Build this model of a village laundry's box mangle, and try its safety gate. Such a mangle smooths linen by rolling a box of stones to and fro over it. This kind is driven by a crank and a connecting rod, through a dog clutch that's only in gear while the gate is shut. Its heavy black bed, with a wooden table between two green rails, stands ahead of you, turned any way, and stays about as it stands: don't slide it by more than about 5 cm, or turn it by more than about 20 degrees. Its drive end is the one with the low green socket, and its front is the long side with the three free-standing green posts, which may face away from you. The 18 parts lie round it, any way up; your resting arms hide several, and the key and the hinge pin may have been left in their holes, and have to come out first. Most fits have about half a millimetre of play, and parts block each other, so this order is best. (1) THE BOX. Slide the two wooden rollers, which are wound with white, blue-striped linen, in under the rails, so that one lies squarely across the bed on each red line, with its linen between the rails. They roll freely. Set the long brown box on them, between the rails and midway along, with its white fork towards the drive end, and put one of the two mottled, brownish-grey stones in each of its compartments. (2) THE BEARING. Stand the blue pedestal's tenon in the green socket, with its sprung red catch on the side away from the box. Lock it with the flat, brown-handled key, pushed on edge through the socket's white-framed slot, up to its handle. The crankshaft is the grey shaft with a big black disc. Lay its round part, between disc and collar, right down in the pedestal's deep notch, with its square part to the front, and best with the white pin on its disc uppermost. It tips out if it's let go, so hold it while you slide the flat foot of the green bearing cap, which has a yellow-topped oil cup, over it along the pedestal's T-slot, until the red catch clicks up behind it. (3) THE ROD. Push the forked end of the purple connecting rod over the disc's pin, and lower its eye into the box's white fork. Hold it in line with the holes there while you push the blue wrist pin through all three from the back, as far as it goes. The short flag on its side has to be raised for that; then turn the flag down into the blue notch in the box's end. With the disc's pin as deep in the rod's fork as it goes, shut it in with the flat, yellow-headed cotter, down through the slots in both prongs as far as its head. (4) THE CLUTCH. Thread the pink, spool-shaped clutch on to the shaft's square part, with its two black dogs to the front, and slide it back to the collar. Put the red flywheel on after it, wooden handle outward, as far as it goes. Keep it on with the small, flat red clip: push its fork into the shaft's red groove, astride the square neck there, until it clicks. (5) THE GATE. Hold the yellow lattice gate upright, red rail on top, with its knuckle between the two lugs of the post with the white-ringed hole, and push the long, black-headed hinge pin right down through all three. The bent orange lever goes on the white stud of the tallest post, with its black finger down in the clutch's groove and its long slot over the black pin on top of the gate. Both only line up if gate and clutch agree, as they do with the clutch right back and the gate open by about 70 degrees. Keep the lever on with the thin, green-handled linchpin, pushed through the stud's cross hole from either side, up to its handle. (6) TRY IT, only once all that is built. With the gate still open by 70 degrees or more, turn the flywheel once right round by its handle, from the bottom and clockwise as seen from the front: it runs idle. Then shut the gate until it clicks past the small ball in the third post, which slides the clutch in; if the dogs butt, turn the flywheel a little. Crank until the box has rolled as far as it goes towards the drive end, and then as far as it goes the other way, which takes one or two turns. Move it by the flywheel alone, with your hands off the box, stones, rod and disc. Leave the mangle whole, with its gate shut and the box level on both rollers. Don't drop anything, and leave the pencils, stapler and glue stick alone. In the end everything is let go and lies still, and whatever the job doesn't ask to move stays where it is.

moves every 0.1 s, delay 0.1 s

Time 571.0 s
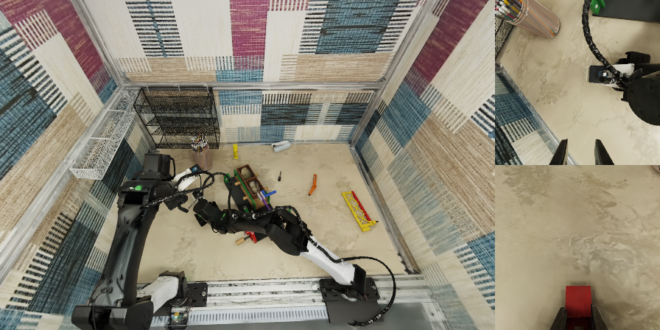C551 R446719365448561560576502565020 L440655347502585553564540435023

R500502499500500500494
R500501500500500500494
R502496497500500500504
R504490494500499499500
R506484493
R509479493
R510472492
R509466492
